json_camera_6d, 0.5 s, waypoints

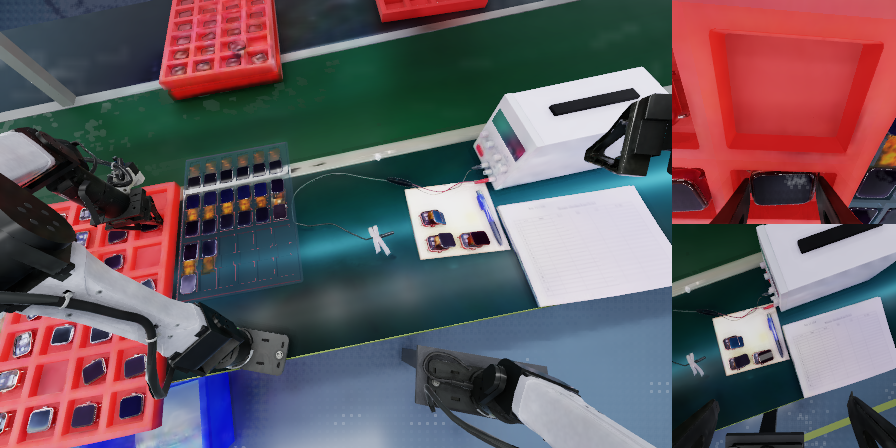R 326 -71 275, 14 -9 99, 98 12 -13, 92. L -433 -1 608, 9 39 92, 97 -23 1, 45. Camera 547, -7 -38 -92
{"right": {"position": [0.326, -0.071, 0.275], "rotation": [0.105, -0.989, -0.102, 0.984, 0.118, -0.133], "gripper": 0.092}, "left": {"position": [-0.433, -0.001, 0.608], "rotation": [-0.217, -0.890, 0.401, 0.972, -0.233, 0.009], "gripper": 0.045}}

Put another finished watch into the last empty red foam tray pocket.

{"right": {"position": [0.326, -0.071, 0.275], "rotation": [0.104, -0.989, -0.104, 0.984, 0.117, -0.133], "gripper": 0.092}, "left": {"position": [-0.440, -0.020, 0.575], "rotation": [-0.216, -0.890, 0.401, 0.972, -0.234, 0.005], "gripper": 0.034}}
